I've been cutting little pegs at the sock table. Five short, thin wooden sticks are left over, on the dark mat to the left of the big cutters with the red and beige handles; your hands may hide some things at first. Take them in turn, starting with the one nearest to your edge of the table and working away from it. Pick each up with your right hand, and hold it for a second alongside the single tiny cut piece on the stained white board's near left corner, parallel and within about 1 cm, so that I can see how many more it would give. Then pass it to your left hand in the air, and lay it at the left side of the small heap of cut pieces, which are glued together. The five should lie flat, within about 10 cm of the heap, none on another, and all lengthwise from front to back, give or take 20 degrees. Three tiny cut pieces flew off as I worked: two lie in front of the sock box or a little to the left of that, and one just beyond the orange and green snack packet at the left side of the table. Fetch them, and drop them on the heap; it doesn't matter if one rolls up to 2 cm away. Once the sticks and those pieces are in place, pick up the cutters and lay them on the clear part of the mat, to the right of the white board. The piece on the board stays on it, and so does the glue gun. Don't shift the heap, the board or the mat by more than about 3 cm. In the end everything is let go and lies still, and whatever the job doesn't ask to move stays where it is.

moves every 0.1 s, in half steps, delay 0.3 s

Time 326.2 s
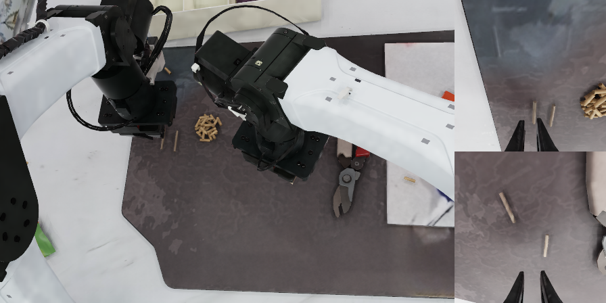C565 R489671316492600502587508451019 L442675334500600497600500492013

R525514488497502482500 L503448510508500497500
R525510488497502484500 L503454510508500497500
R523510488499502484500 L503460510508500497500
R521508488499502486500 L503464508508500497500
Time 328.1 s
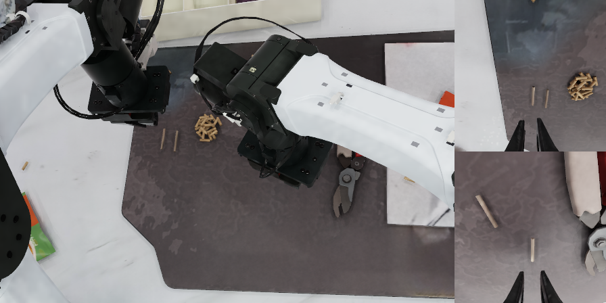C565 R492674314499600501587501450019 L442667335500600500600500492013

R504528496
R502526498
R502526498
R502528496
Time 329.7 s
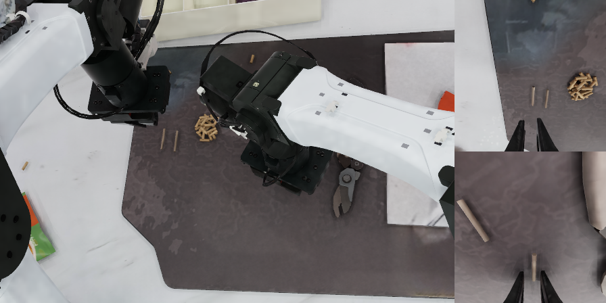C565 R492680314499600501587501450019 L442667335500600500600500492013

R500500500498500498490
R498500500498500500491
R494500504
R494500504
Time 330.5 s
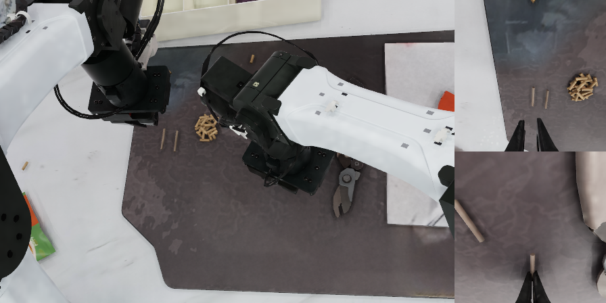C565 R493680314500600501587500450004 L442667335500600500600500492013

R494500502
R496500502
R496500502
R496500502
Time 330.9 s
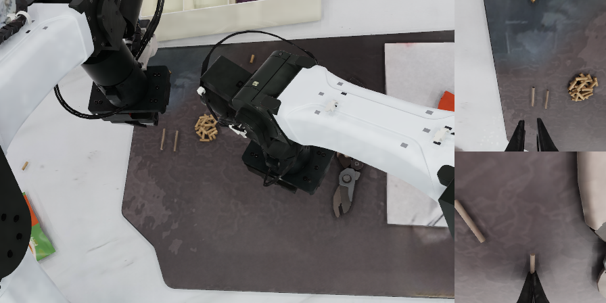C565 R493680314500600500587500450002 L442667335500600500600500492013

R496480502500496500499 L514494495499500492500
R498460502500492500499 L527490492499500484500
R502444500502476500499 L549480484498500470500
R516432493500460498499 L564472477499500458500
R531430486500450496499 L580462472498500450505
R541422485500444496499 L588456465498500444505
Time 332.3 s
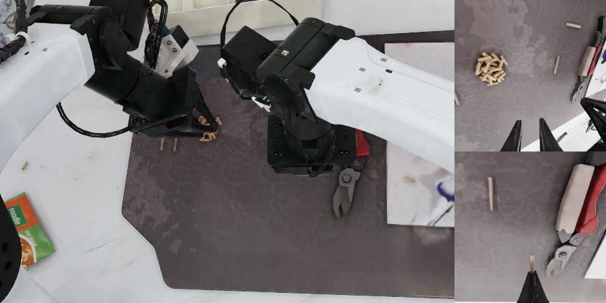C565 R503668313502600498600498502002 L469661326554584494584446495019

R557466488508434505499 L599462477501498434505
R557470490508434505499 L595460481503498436500
R557474488506434504499 L579456488504500444500
R557476490506434504499 L568452495506500451500
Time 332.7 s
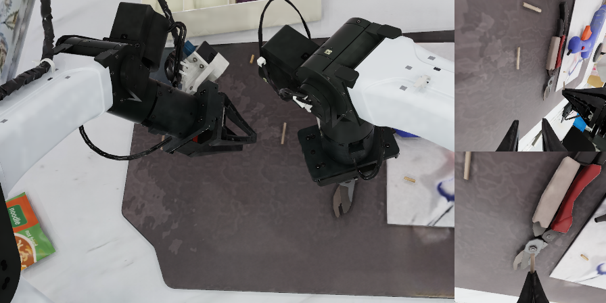C565 R512668311502600498596499527002 L481662321572569492569428498024

R557480488506434504499 L544452501509500463500
R559484486506434504499 L526458500508502473500
R555490486506434504499 L516462499509502481500
R553494488508434503499 L512466497507504485500
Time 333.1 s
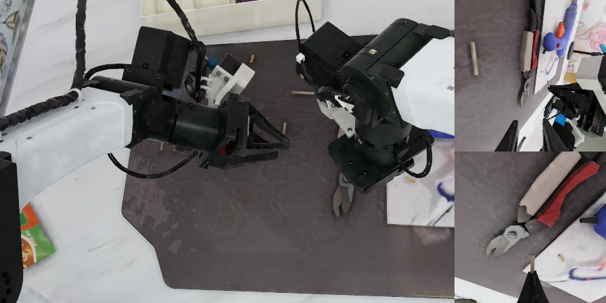C565 R522668309502600498582500557002 L492661318586551493551414501026

R543504491508436503499 L510470493507504487500
R536508493508440503499 L507472491505504490500
R522502498508454503499 L505476492505504492500
R512502499508468503499 L504486494504502494500
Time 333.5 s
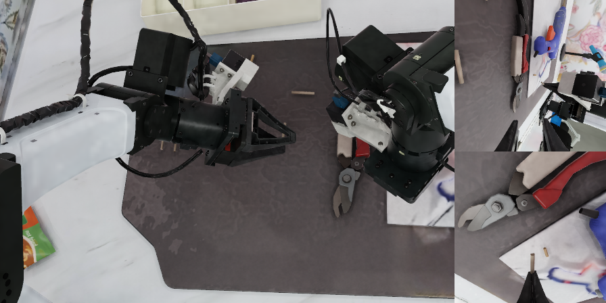C565 R530670307501600498566501575002 L493660320588548494548412500026

R508500499508480503499 L502496494
R508502497506486502499 L500502496
R510502495504490502499
R510500497504492502499
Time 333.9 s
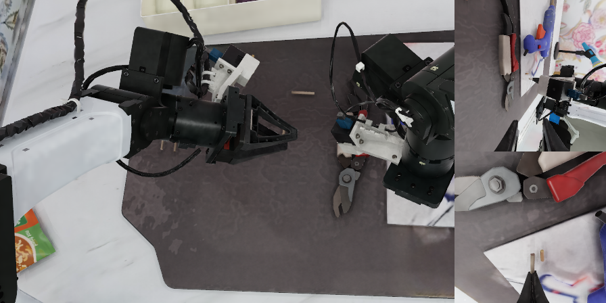C565 R533674307501600499549501587002 L494656319590544494544410497026

R512502495502494500499
R512500495
R512500493
R511502491
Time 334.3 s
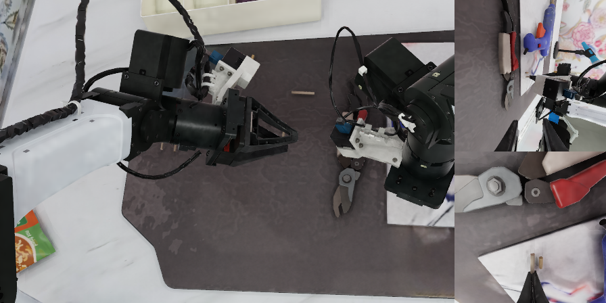C565 R533676308499600501546500589002 L494657318590544494544410497026

R513504491
R513504489
R515506489
R513504487
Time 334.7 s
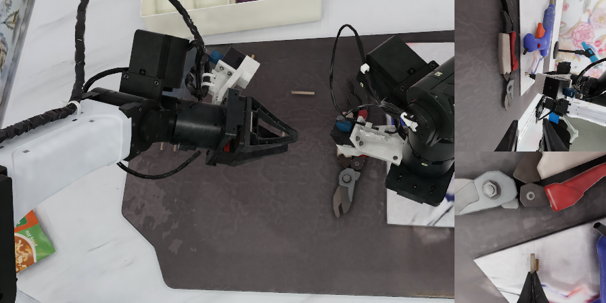C565 R533677309499600502545499589002 L494656318590544494544410497026

R513502485
R513502485
R513500485
R509498487
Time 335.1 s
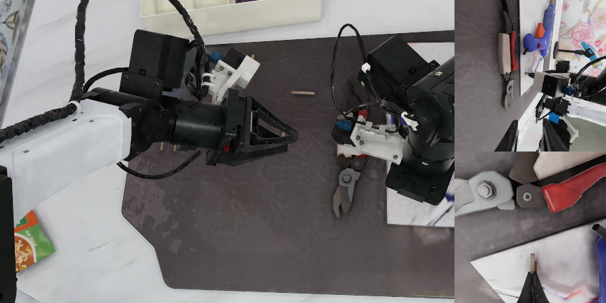C565 R533677310498600502545499589002 L494656318590544494544410497026

R507494491
R507494491
R506494494
R500490500
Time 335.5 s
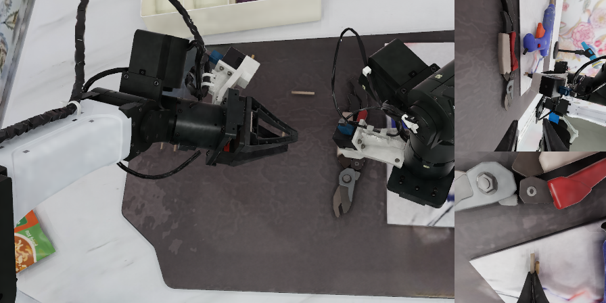C565 R534678309499600501544499590002 L494656318590544494544410497026

R500490502
R500492502
R498496502
hold
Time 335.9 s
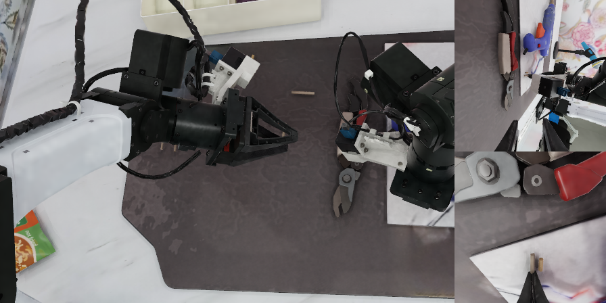C565 R535678308500600500544499590002 L494656318590544494544410497026

hold
hold
hold
hold
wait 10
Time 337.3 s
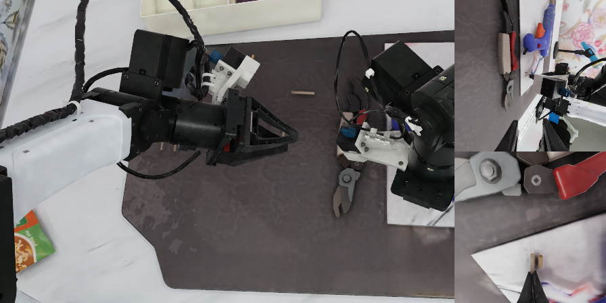C565 R535677308500600501544499590002 L494656318590544494544410497026

hold
R500482500500504502499
R500464500498506504499
R496452496493516513499
R492446495488526521499
R481450487482534529499
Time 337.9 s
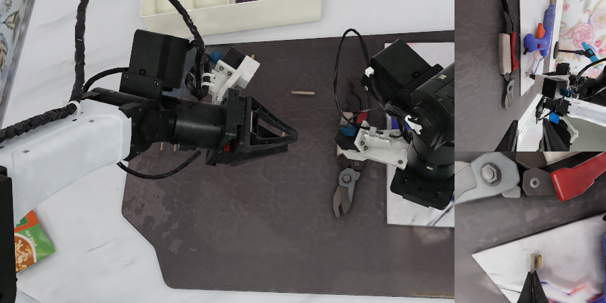C565 R534677308500600501544499590002 L494657318590544494544410497026

R472454480478538534499
R460462475477540536499
R450466476477540538499
R442472478477542540499
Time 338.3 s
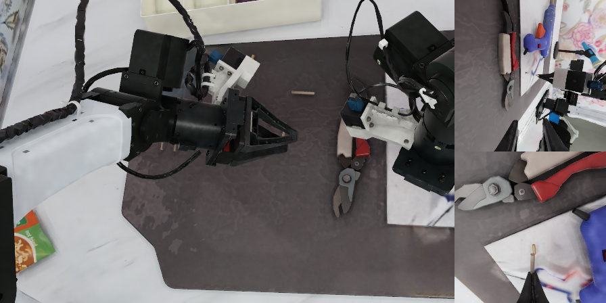C565 R533669310489599497555508583002 L494657318590544494544410497026

R438476481477542540499
R435480485479544542499
R435486485479544542499
R435490483477544542499
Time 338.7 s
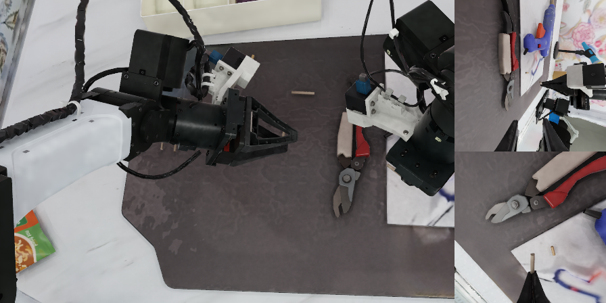C565 R528666307476597491566523571002 L494657318590544494544410497026

R433490485477542544499
R431486489479542544499
R429484489479542546499
R425480494481542546499
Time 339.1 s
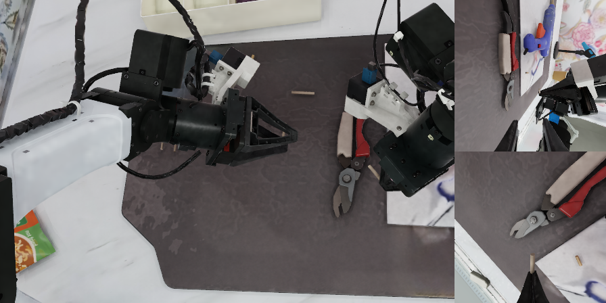C565 R521665305458590490575540553002 L494657318590544494544410497026

R426476500481540546499
R424470508483540547499
R427468513483540547499
R429464517483540547499
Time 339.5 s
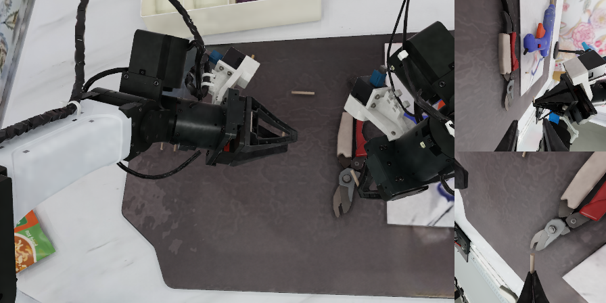C565 R513665303443582492576557531002 L494657318590544494544410497026

R430458523485540547499
R434454529489532541499
R440452531495522535499
R448454528498514528499
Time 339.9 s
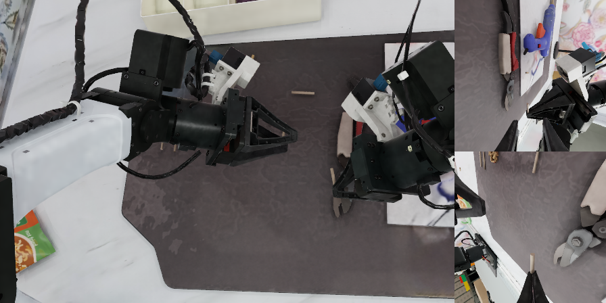C565 R505665305430571499571570508002 L494657318590544494544410497026

R456464523500508524499
R459470521501504518499
R463474519503500516499
R463476519505498514499
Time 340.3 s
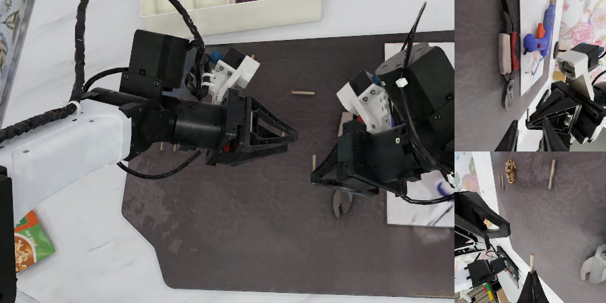C565 R499661308422563506563578496002 L494657318590544494544410497026

R465478517505498512499
R467480514505496510499
R471482512505496510499
R477486508505496508499
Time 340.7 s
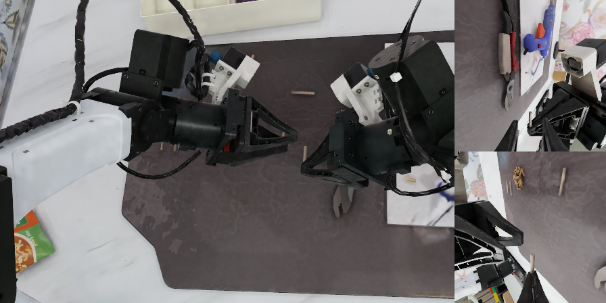C565 R496659311421560508560580493002 L494657318590544494544410497026

R482492503505496508499
R484494501502496506499
R484496501502496506499
R484496501502496506499
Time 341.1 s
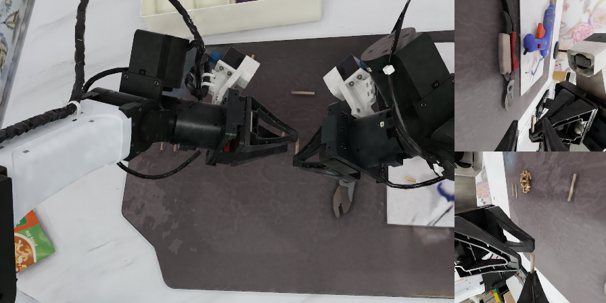C565 R495657312420559508559580494002 L494657318590544494544410497026

R486494501502496506499
R488490503505498508499
R490488505504498506499
R494492502
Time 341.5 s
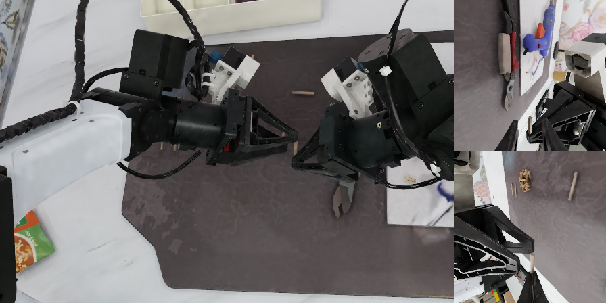C565 R494658312420559507559580494002 L494657318590544494544410497026

hold
hold
hold
hold
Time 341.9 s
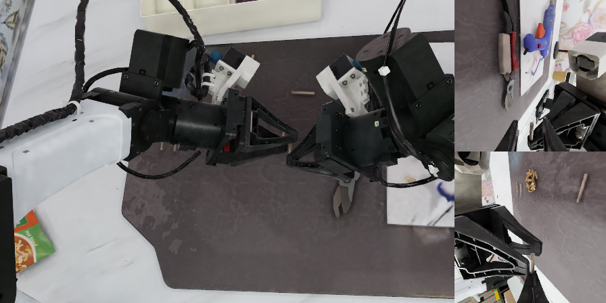C565 R493656312418557508557582496002 L494657318590544494544410497026

L500500500500500500474
L500500500500500500474
L500500500500500500491
hold
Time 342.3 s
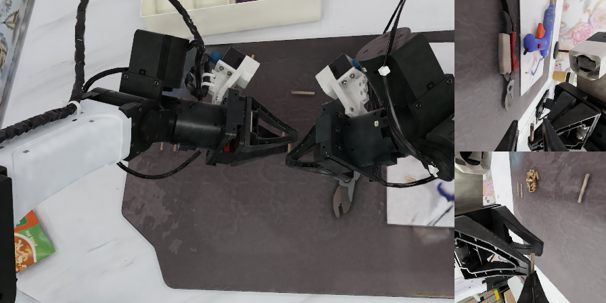C565 R492656312418557508557582496002 L494657318590544494544410497017

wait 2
R502502500500500500514
R502502500500500500514
R502502500500500500511
hold
